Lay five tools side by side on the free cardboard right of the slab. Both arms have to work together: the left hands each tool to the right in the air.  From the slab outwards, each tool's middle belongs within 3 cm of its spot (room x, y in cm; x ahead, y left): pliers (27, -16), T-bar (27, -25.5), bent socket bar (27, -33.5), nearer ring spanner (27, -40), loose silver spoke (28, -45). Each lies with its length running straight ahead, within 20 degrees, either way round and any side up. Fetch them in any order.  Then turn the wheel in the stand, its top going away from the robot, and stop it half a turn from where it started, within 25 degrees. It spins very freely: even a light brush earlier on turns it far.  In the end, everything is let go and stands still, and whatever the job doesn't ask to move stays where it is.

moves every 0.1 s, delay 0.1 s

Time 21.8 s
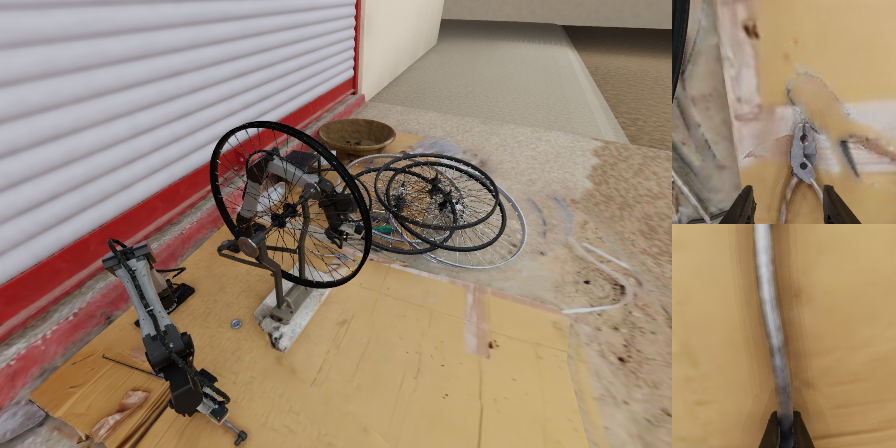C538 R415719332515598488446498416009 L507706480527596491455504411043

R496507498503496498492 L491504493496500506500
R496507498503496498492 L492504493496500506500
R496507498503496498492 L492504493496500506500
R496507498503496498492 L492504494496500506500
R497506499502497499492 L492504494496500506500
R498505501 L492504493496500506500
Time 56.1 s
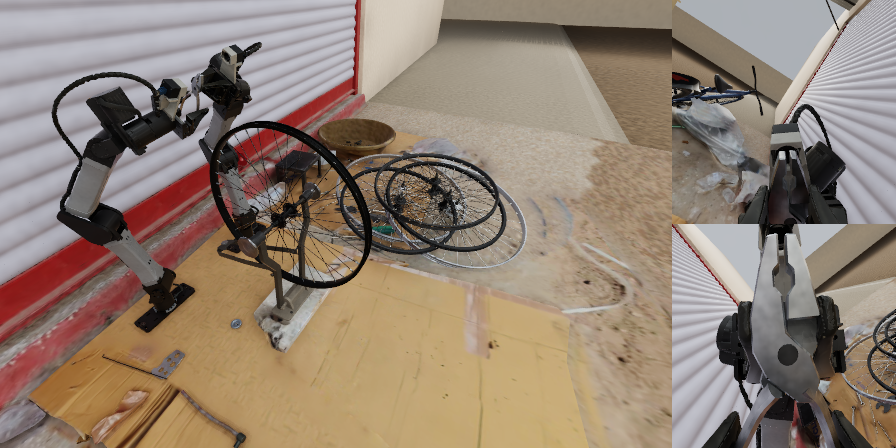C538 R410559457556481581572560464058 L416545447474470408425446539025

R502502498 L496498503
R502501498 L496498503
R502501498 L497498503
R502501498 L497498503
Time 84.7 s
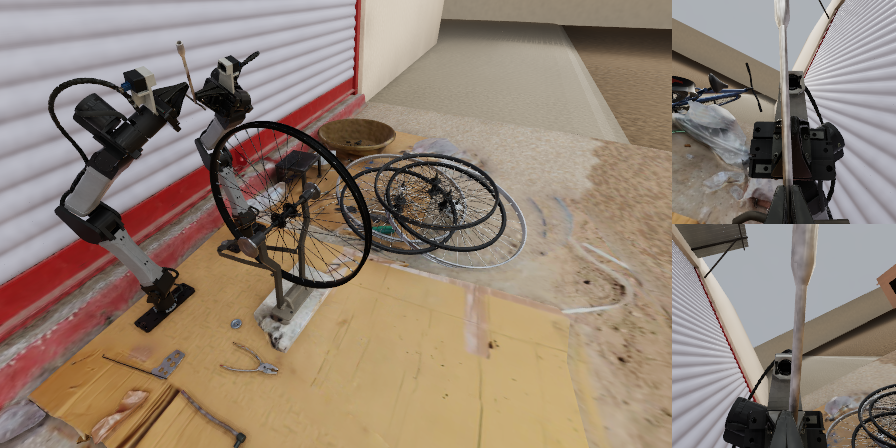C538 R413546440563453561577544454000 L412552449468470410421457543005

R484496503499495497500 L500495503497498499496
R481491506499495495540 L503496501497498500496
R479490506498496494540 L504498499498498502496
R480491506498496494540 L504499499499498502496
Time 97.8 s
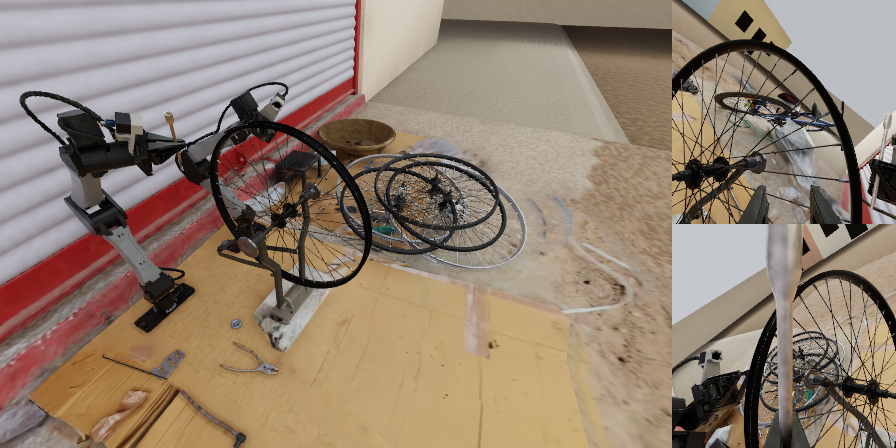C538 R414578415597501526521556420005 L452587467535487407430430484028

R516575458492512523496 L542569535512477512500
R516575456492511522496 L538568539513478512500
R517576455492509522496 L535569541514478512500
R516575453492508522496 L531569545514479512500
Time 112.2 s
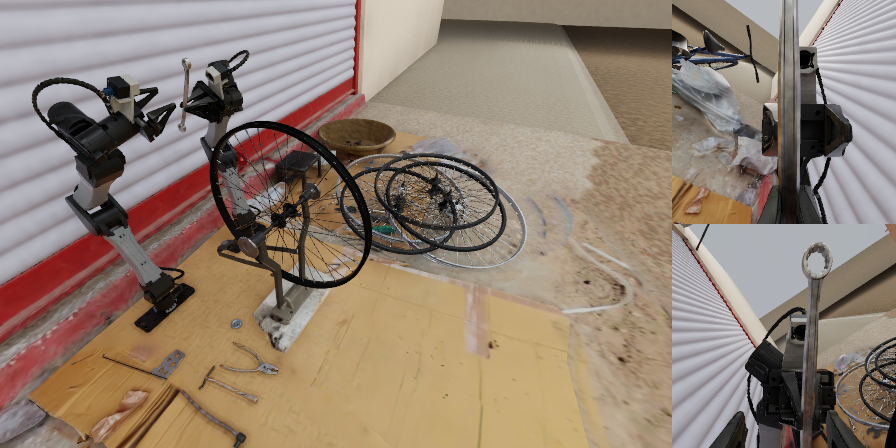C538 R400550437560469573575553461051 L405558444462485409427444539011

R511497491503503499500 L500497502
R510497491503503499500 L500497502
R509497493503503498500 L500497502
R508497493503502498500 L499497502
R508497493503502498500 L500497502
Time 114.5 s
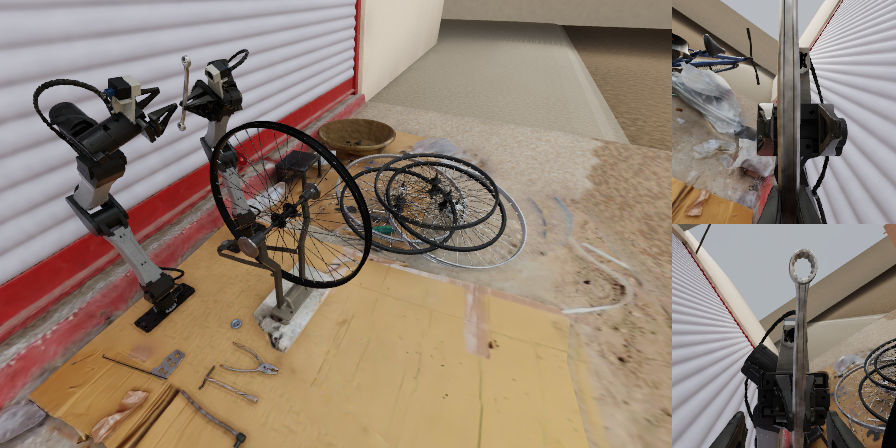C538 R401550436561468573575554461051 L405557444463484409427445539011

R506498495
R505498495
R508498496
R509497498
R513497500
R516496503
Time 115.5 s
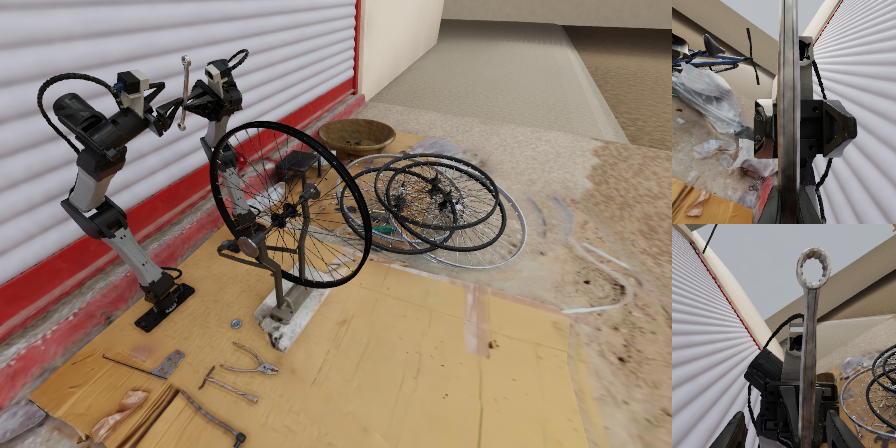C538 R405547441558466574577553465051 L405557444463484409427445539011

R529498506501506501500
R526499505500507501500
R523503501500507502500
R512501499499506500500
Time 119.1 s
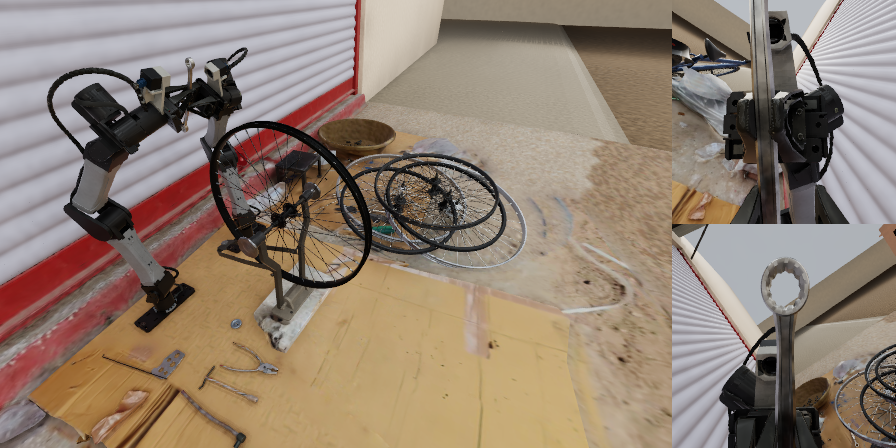C538 R414547443562467571574555461011 L405556445464483408425447539033

R503503491499503501490 L507507513
R501504484497505502490 L507508518502501502500
R501509470495510504490 L513515521504493504500
R498512461493513506490 L520520521506486506500
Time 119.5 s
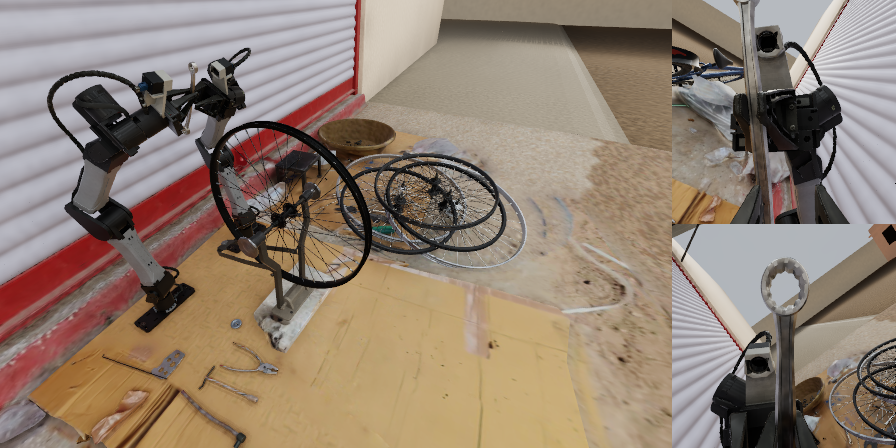C538 R418550437569471566567559455011 L408556451470481406421450535033

R500515449493516507490 L530529517507479510500
R504516443492517508490 L539537512508477514500
R513519439493516508490 L550546509508475517500
R521520438495515508490 L559552509508473519500
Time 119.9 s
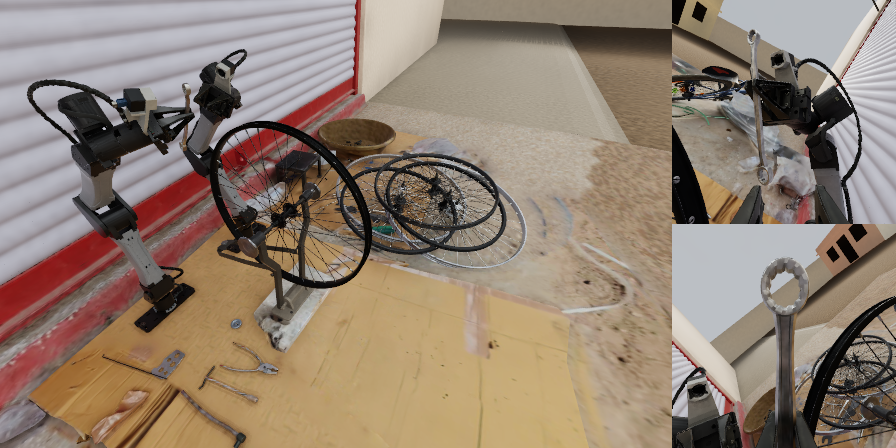C538 R422555415586482547548562438011 L412562459495482402414451513033

R528525438496513507490 L569561510508472521500
R530524439496513505490 L571565514507471522500
R530525441494512503490 L570570519507471521500
R529524441493513502490 L569572522508471520500
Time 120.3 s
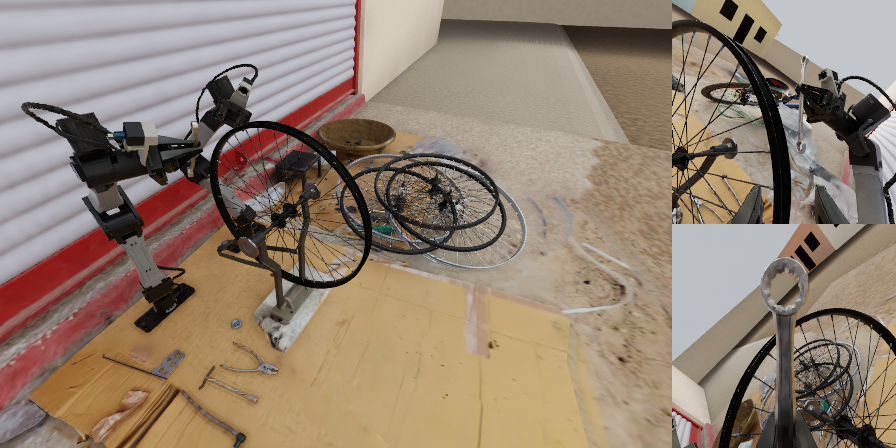C538 R434566392594492533529567432011 L430577464527489404420441485033

R529527442491514502490 L567575526508473519500
R530532441490514503490 L564578529509474519500
R530538443490514505490 L560581533509475519500
R529544443489513507490 L555580534510476519500
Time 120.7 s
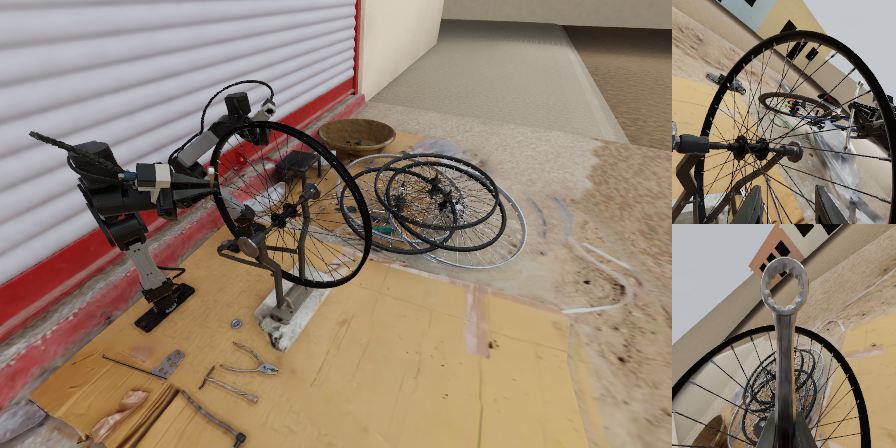C538 R445579373598500519514566426011 L449596472554500416436435459033

R526550446489512509490 L550581537510477519495
R522554447488512510490 L546581539511477519495
R516559451488510512490 L542584543511478519500
R511560454487509513490 L538584544512479519500
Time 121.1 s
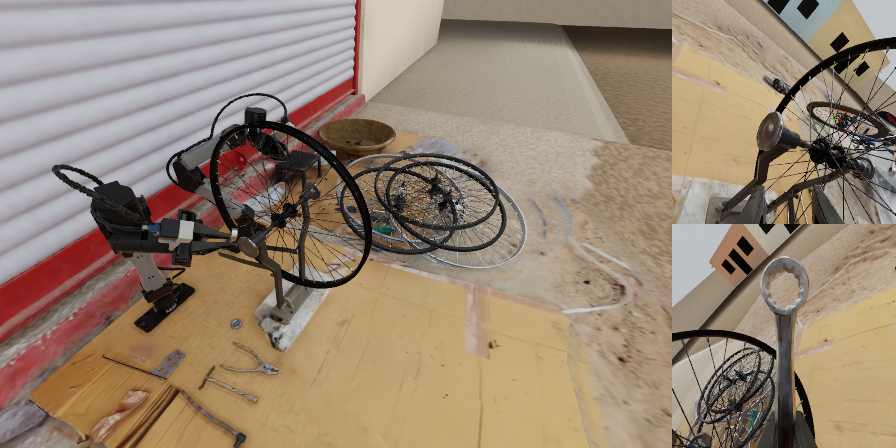C538 R454600355598517505493563422011 L464615484573515433457434439030

R503562458486507515490 L534585547512479520500
R497564460487506517490 L530585548512480520500
R489565463488504518490 L525585551512480520500
R483566466489502519490 L521584553512480520500
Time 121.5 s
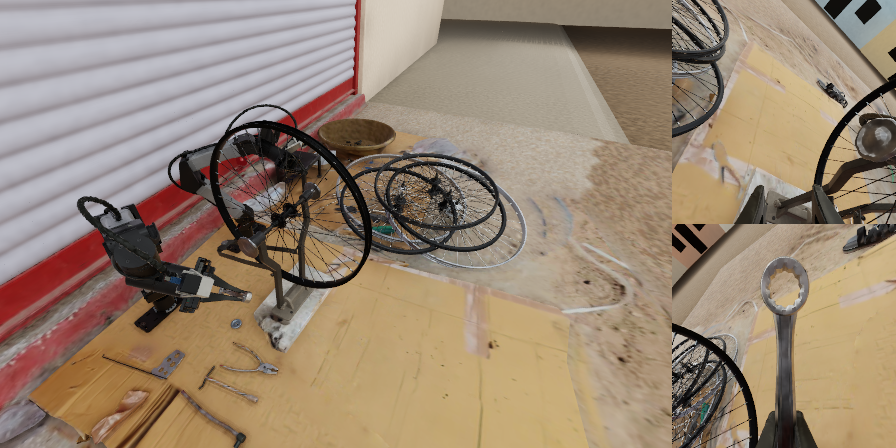C538 R454624343592538495474553419011 L475638499582533454482438424030

R474568469490501520490 L517580555513481519500
R469567472491499521490 L514576557514481518500
R464565475493498521490 L510575559514481519500
R462564476494497521490 L506575560514481519500
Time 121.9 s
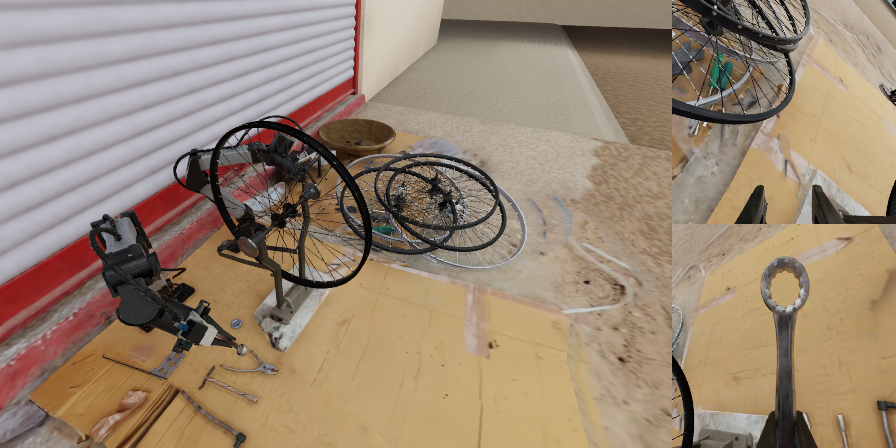C538 R444649334579561490459539418011 L481659516583551477508449415030

R459565478496497521490 L501573562514481519500
R457565479497496521490 L497572564514481519500
R458566478498495521490 L492571564514481519495
R459566476498495521490 L489570564514481519495
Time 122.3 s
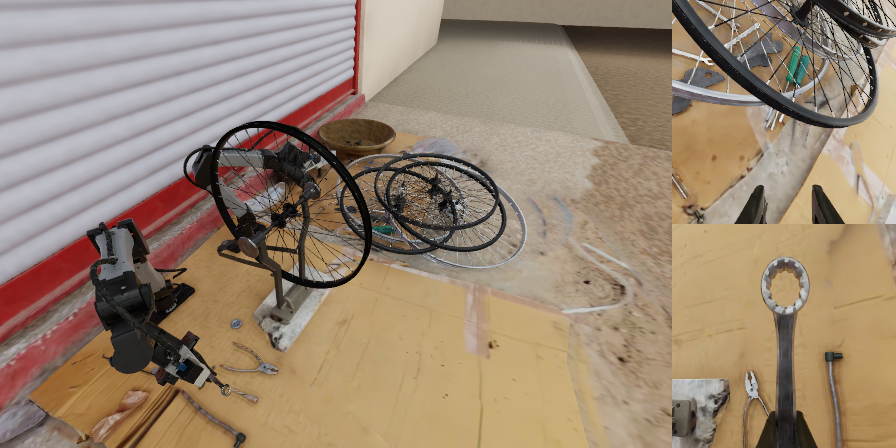C538 R429671327560579490451527417011 L482677536577564503533465412028

R463568474497495521490 L485569563514481519500
R466569472496494521490 L482568563514481519500
R473568471495494520490 L480562556512483518500
R480565468493494518490 L478557549511485517500
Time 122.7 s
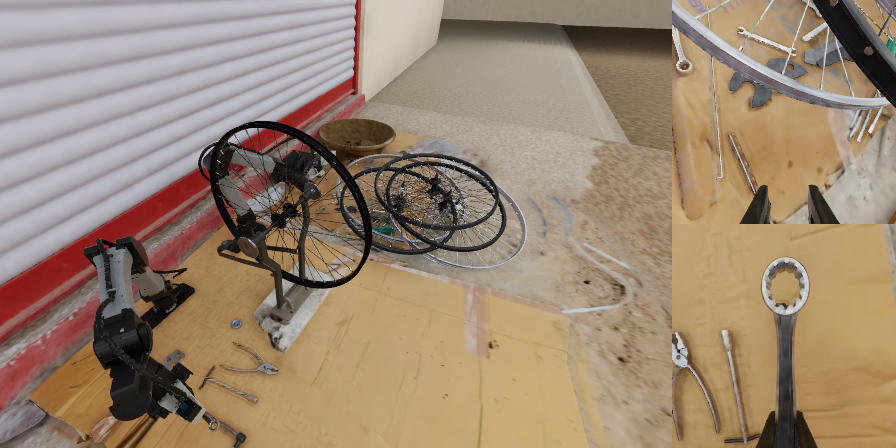C538 R417695320538592493450514414011 L480696556563573527554485417026

R488555472493495513490 L480545535508489514500
R493545477493497508490 L481538524506492512500
R497535483494498503490 L485528512502495510500
R500530486495499500490 L487523504499497508500
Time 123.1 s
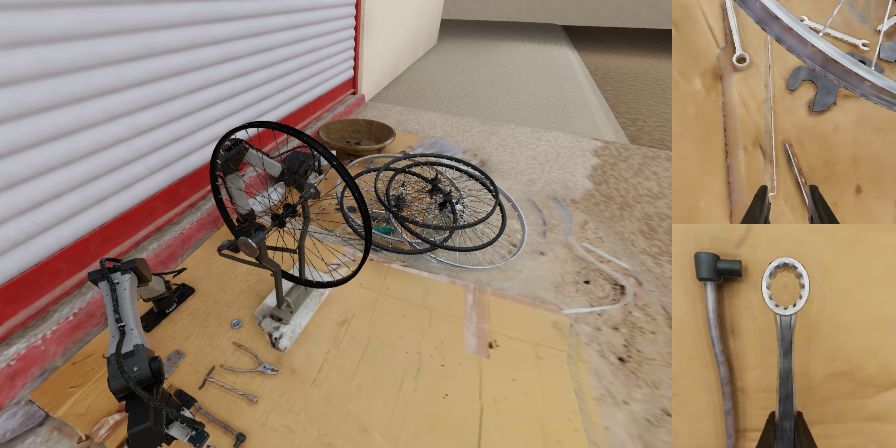C538 R413713315523597492453503412011 L477703566554574540562498421026

R503526489496500498490 L487521498497498507500
R505525491497500496490 L487520496496499507500
R505515492497500496490 L487522494495499508500
R506507492498501495490 L486523493494499508500
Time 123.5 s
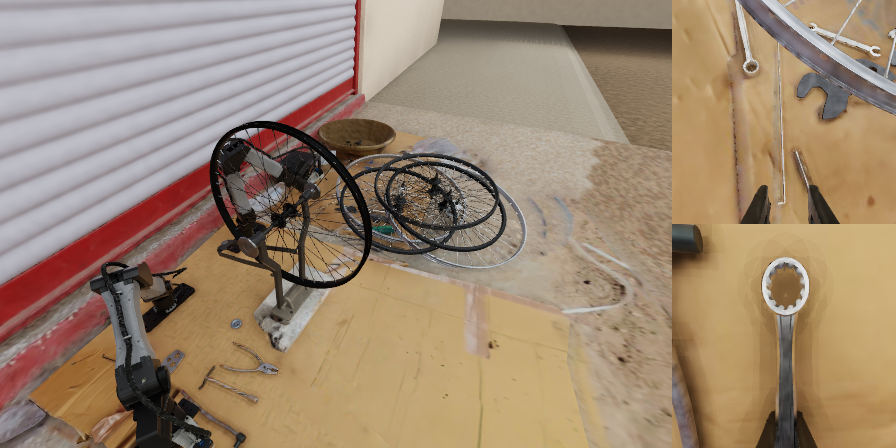C538 R412720314521597489454500411011 L478703567554572543562499422026

R505504494498501496490 L486523493494499508500
R504504496500501496490 L487523493494499508500
R504504497500501496490 L487523493494499508500
R503504497500501496490 L487523493494499508500
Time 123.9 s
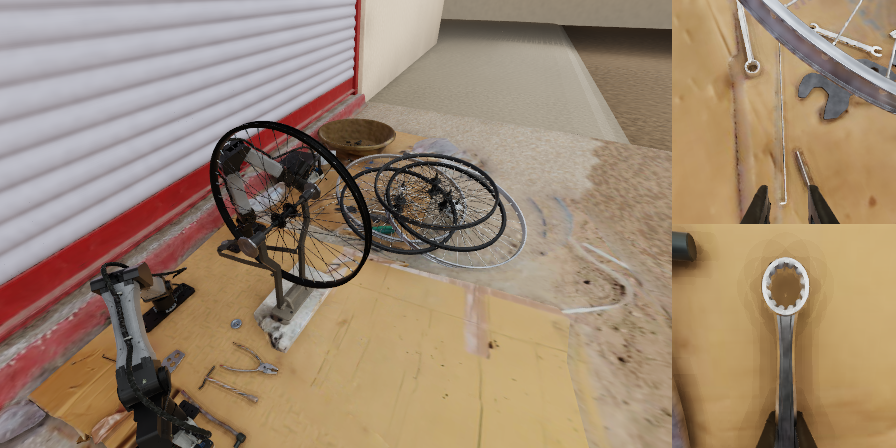C538 R412720313522597488454499411011 L477703568554572543563500422026

R504504497500501496490 L487523492494499507500
R504504497500501496490 L487523492494499507500
R504504497500501496490 L487521492494500507500
R504504497500501496490 L489518493494500506500
R504504497500501496490 L489518493495500506500
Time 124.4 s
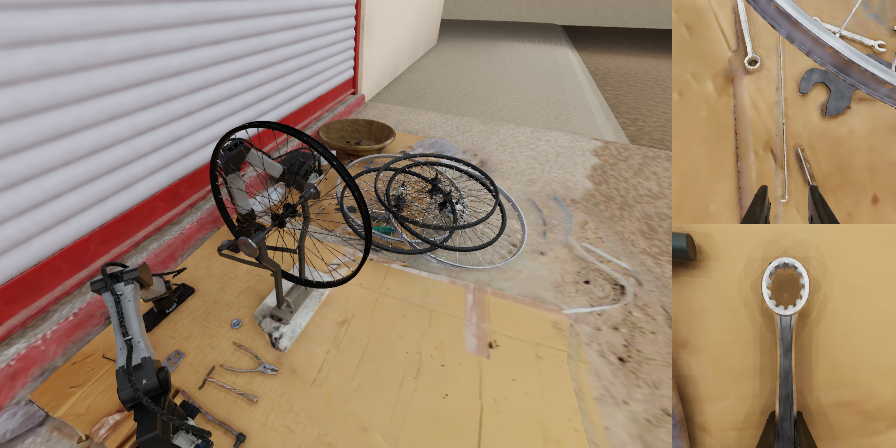C538 R412720313522597488454499411011 L477704567553573543563500422026

R503504498501501497490 L489518493494500506500
R503504499501501497490 L489518493494500506500
R502504500501501497490 L489518493494500506500
R502504500 L490518493495500506500
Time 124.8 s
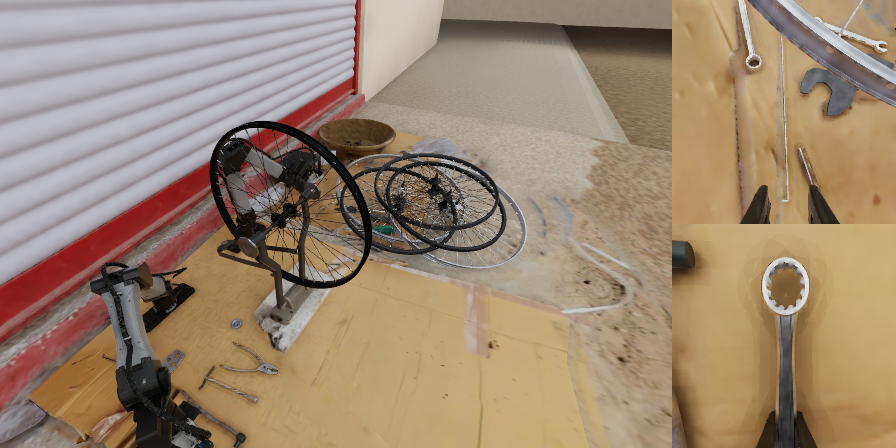C538 R413720313523596487454499411011 L477704568553573543563500422026

R502505501 L490518492494500506500
R502505501 L491516492495500506500
R502505501 L491514493495500505500
R502505501 L492513493496500505500
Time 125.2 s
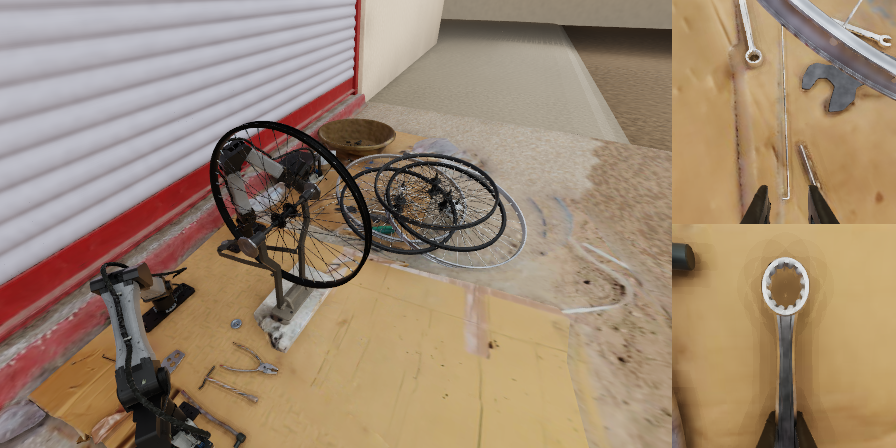C538 R413720312524596487454499411011 L476705567552575542563500423026

R502505501 L492513493496500504500
R501505501 L492513493496500504500
R501505501 L492512493496500504500
R502504501 L493512494496500504500
R501504501 L493511494496500504500
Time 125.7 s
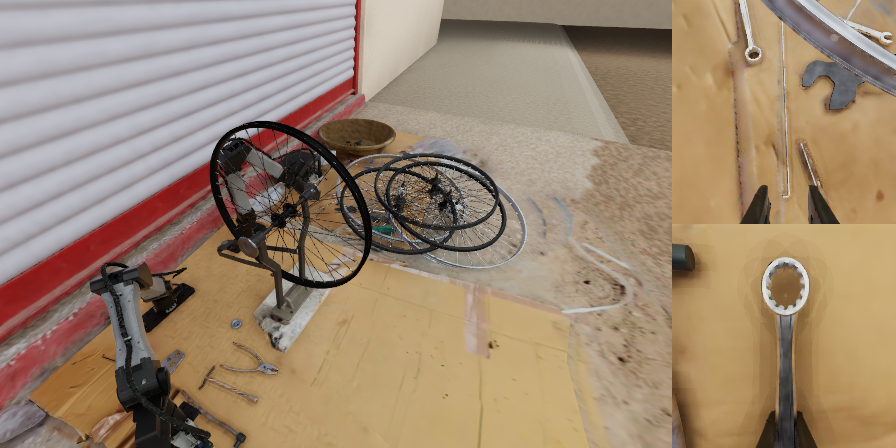C538 R413720312524596487454499411011 L476706567551575542563500423026

R501504501 L493511494496500504500
R501505501 L493511494496500504500
R501505501 L493511494496500504500
R501504501 L493511494496500504500
R501505501 L494510495496500504500
R501505501 L495508496497500503500
R501505501 L497505497
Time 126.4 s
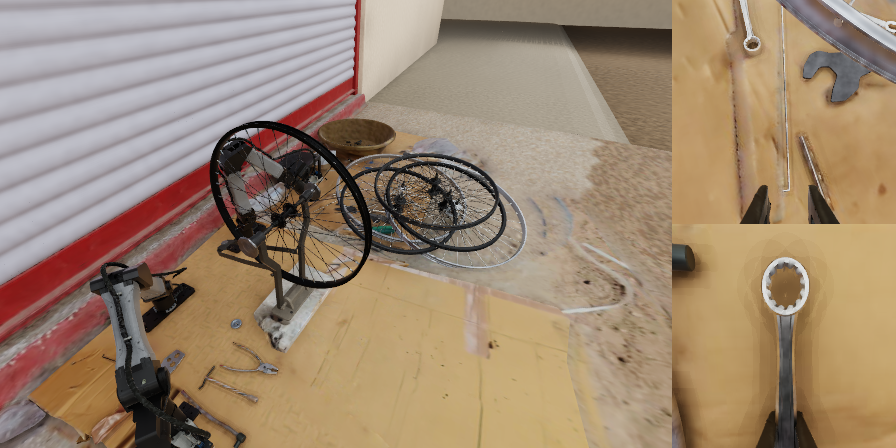C538 R413720312524596487454499411011 L475708566549578540563500423025

R501505501 L498502498
R502504501 L499502499
R501504501 L499502499
R501504502 L499502499
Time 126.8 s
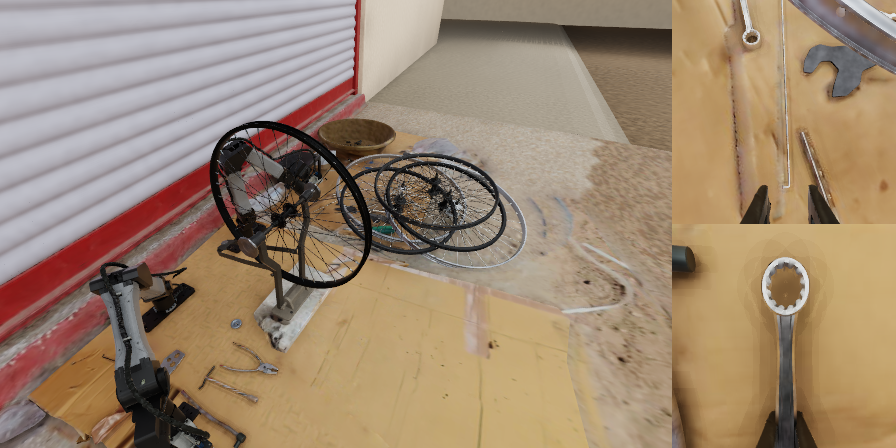C538 R413720312525596487454500411011 L474708566548578540563500422025

R501504502
R501504502 L499502499
R500504502 L499502499
R500504502
R500505502
R501504502
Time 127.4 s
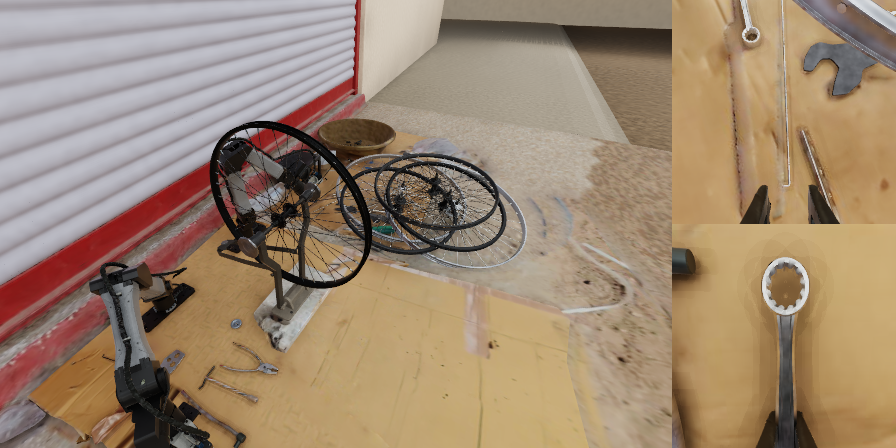C538 R413720312525596487454500411011 L474709566548578540563500422025

R501504502
R501507503502500500507 L502507502
R501509504 L503513503
R500509504 L506521505500499499495
R500509504 L509521507502498498495
R499509504 L513519510503498496500
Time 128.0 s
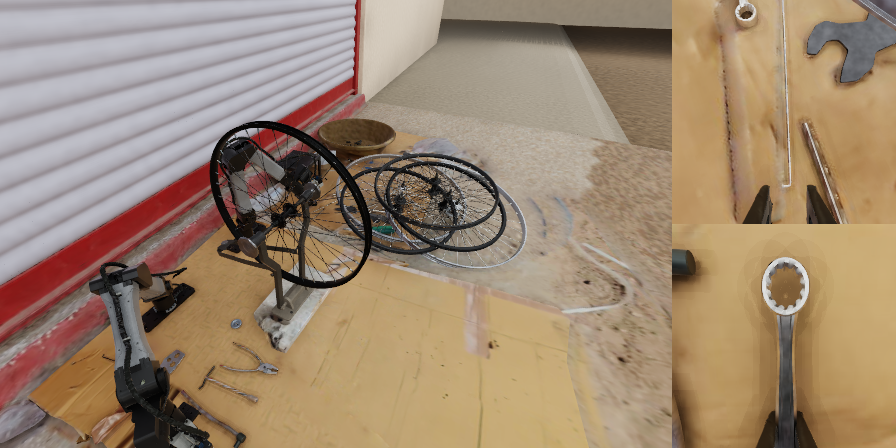C538 R413720312525596487454500411011 L473717565545581537563500423021

R499509504 L515516512503498495500
R499509503502501501516 L516512512504498495500
R499509504502501501516 L515510512504498495500
R498507504502501501510 L513506511504498495500
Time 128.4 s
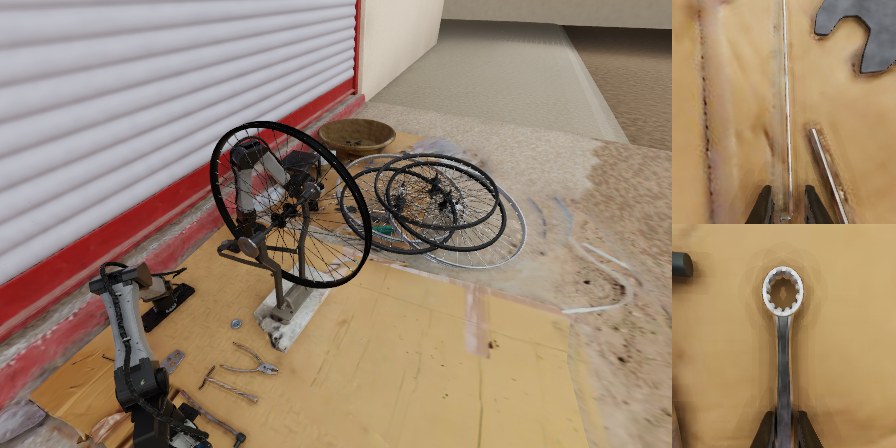C538 R413720311526595485454499411026 L476724567546580538564500423021

R498505506504500501500 L510507509503499496500
R498505506504500501500 L505507505
R498505506504500501500 L502507502
R499505506504500501500 L498503499
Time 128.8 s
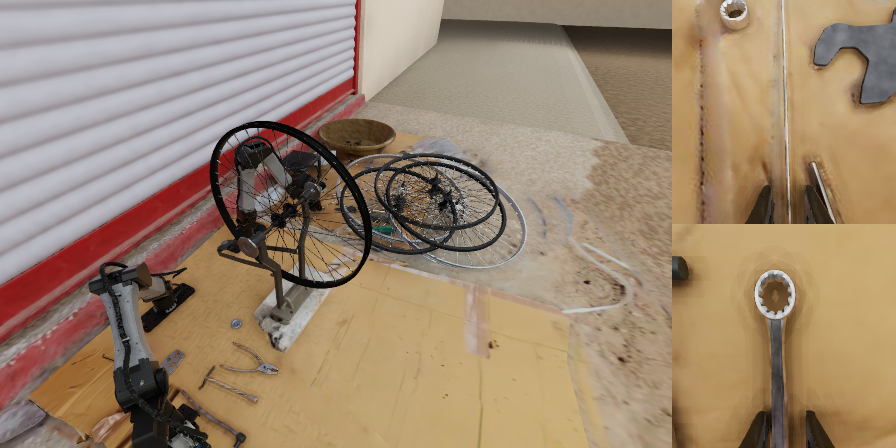C538 R413720311526595485454499411026 L479724570550576541564499423021

R499505506504500501500 L497500498498499503500
R499505506504500501500 L497500498498499503495
R498505506504500501500 L497501498498499503495
R499505506504500501500 L497500498499499502494
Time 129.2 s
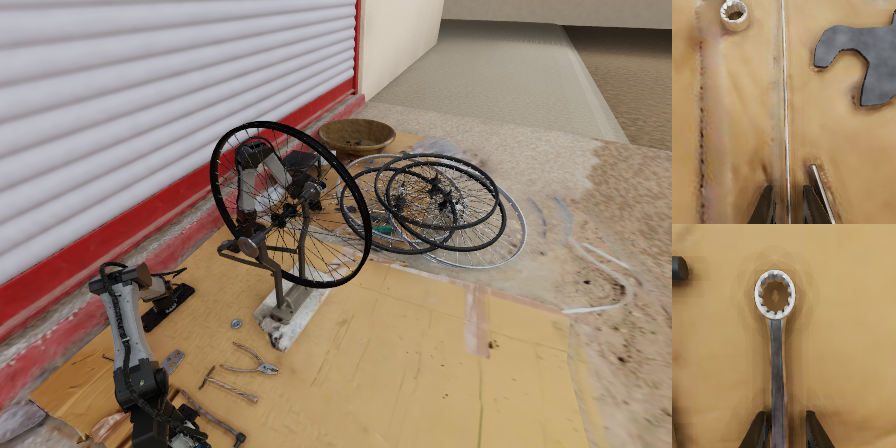C538 R413720311526595485454499411026 L479724570550577541564500423017

R498505506504500501500 L497500498499499502494
R498505506504500501500 L497500498499499502494
R498505506503500501500 L498500498499499502495
R499505506503500502500 L498500498498499502495
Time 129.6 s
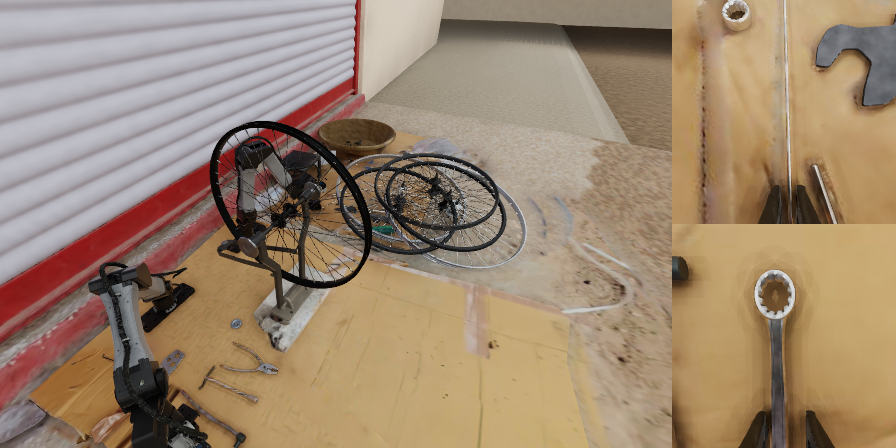C538 R413720311526595485454499411026 L479724570549577542565500424008

R499504506503500502500 L498500497498500502495
R498505506503500502500 L498500497
R498505506503500502500 L499500496
R498504506503500502500 L499500496
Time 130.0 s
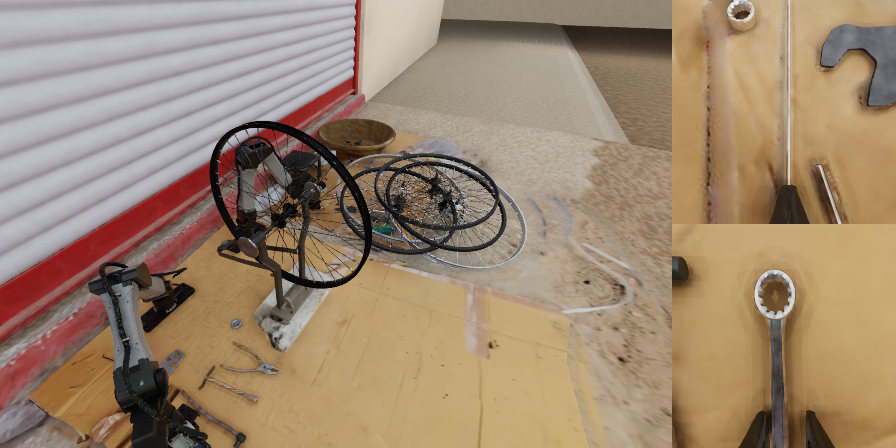C538 R413720311526595485454499411026 L479724571548577542565501424001

R498504506503500502500 L499500496
R498499506503500502500 L497494494
R498494506503500502500 L495487493
R499482506503500501500 L488475490
R499469504 L483465488
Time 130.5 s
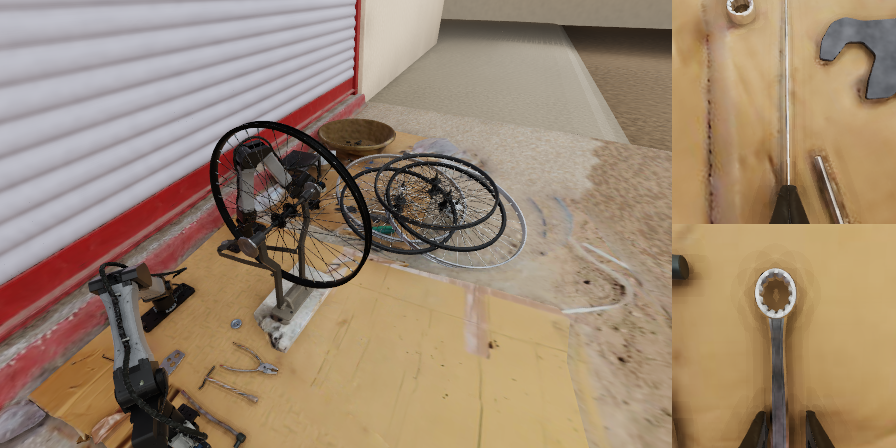C538 R413720312525596487454500411026 L477722569546579540565501424001

R501458501 L466466488
R502451500 L449475487
R501455501 L433488485
R500459503 L429492483499502501500
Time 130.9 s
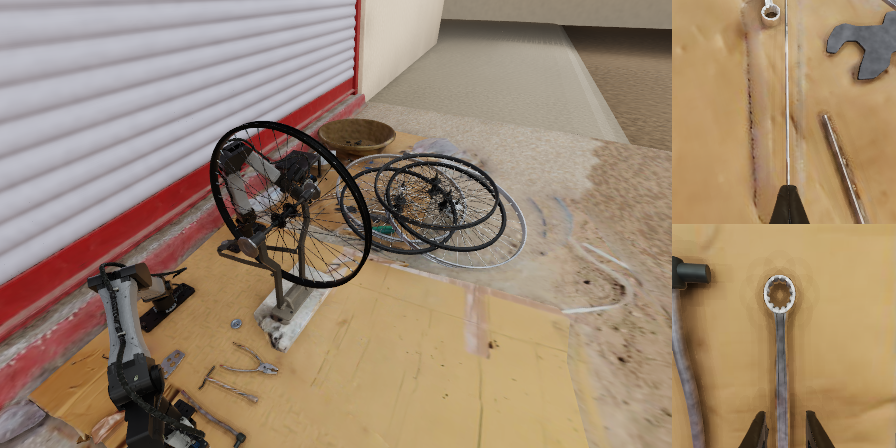C538 R413712311524596489454501411026 L462713566546578542568500426001

R500467504 L438493483499505501500
R500472502 L448494482499507500500
R501475501 L465498482498508501500
R502475499497500498500 L475501481497509501500
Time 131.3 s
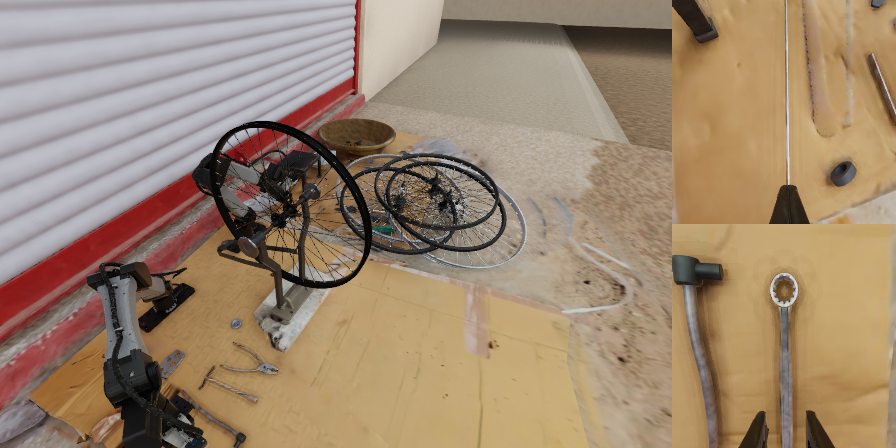C538 R412710313523597491454503411026 L441710563545578543570499429001

R503475498496500498500 L489502485498509500500
R503475497496500498500 L497501490499507499500
R503476497496500498500 L505496497501505499500
R503477497496500498500 L509491505504503498500
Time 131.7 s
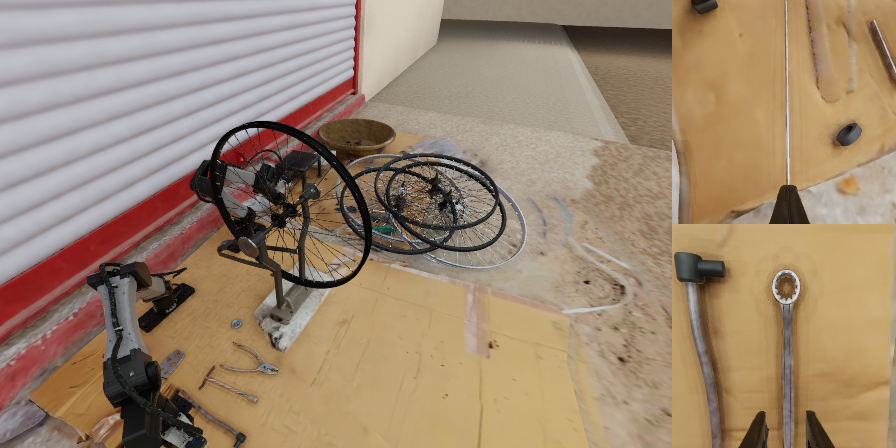C538 R412710313523597492454503411026 L437711560546580539567498426001

R503478497496500498500 L509490507504502498500
R503478498496500498500 L507490508504501498500
R503478498496500498500 L507488509505501498500
R503478497496500498500 L507487509506501497500
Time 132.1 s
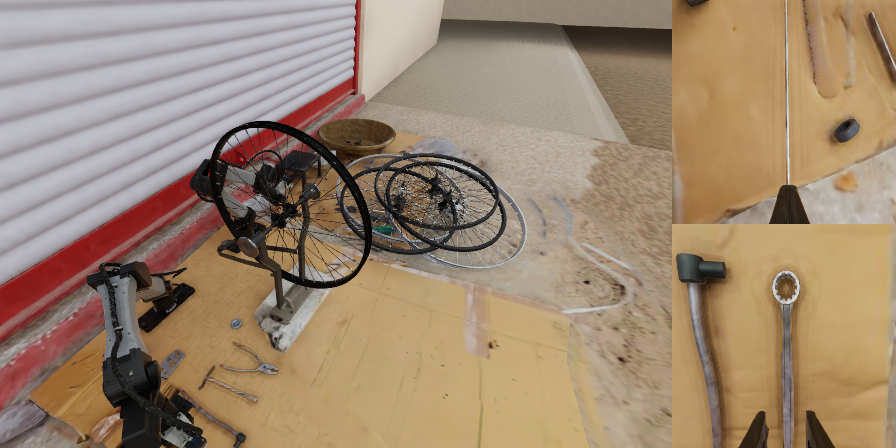C538 R412709313523597492454503411026 L438712560545581537566497425001

R503478497496500498500 L507487509506501497500
R503478497496500498500 L507487509506501498500
R503479497496500497500 L507487509506501497500
R503479497496500497500 L506487509506501497500
R503480498496500498500 L506487510506501497500
R503480498496500498500 L506487509506501497500
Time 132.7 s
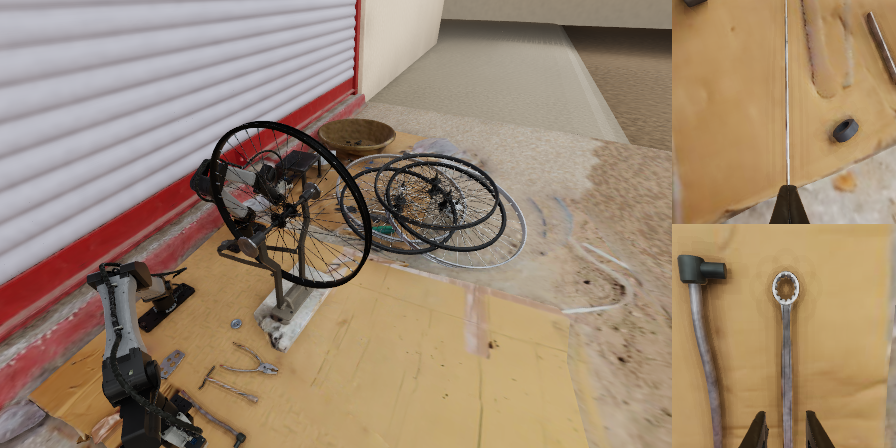C538 R412709313523597492454503411026 L438712559546581537566497425001

R503480498496500498500 L507487509506501497500
R503480498496500498500 L507487509506501497500
R503480498496500498500 L507487509506501497500
R503481498496500498500 L507487509506501497500
R502485498497500498500 L507487509506501497500
R501492499 L506487509505501498500
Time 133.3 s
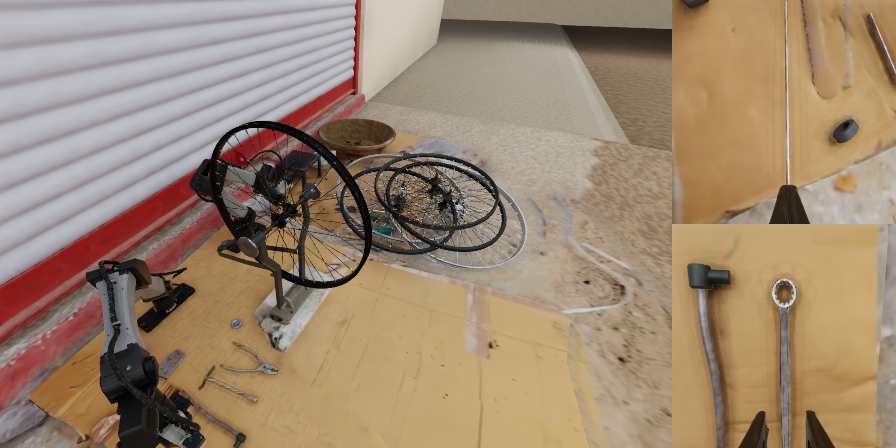C538 R413704312525596488454501411026 L438712560546581538566497425001

L505488509505501498500
R500504501 L505488508505501498500
R500504501 L505489507505501498500
R500504501 L505489507505501498500
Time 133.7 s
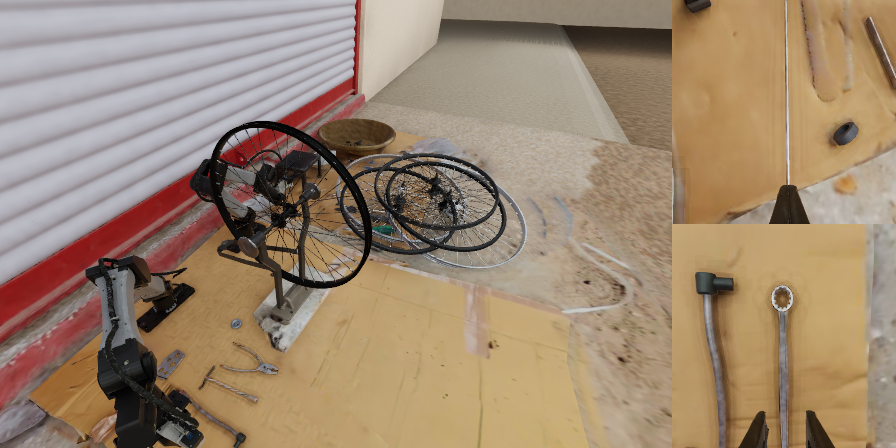C538 R413703312525596488454501411026 L438711560546580538566498425001

R500504501 L505490507505501498500
R500504501 L505489507505500498500
R500504501 L505489507505501498500
R500504501 L504490508505500498500
R500504501 L504490508504500498500
R500504501 L504490507504500498500
R500504501 L505490507504501498500
R500504501 L505490507504501498500
R500504501 L506482506504500496500
R500503501 L508474504504499493500
R503498506501500498500 L512457498503498488500
R507492511502501496500 L516446490501498484500
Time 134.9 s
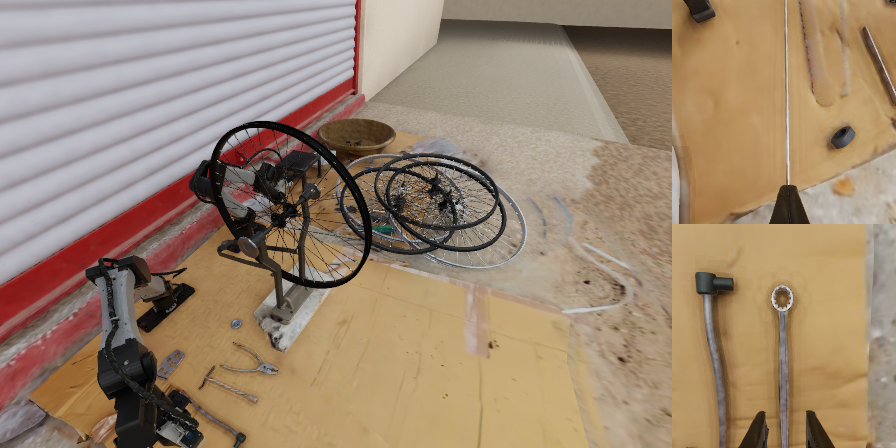C538 R413703312525596488453501411026 L439707561548577541567498426001

R513477522503501491500 L523436476497502481500
R519460529502501486500 L527434464493505479500
R523443539503501481500 L529436453489510480500
R526434546504502478500 L529439447487513481500
